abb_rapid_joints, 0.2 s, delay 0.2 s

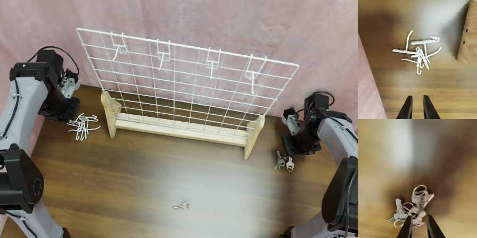R joints -12 102 64 -52 0 -23, 297 -371 37, -1 1 -100, 18 -98 -1, 21. L joints 2 113 100 -77 1 12, 374 323 128, -1 1 -100, -17 -98 0, 16. Camera 16 2 947, 40 -1 -92, -1 -100 1
T_ROB_R: MoveAbsJ [-12.2,101.5,64.1,-52.2,0.3,-22.6], vmax, fine, tool0;
T_ROB_R: g_MoveTo 20.6;
T_ROB_L: MoveAbsJ [1.8,112.7,99.9,-77.0,0.6,11.5], vmax, fine, tool0;
T_ROB_L: g_MoveTo 16.2;

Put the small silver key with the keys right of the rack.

T_ROB_R: MoveAbsJ [-0.8,72.4,38.7,-56.1,0.8,-15.5], vmax, fine, tool0;
T_ROB_R: g_MoveTo 20.4;
T_ROB_L: g_MoveTo 16.8;
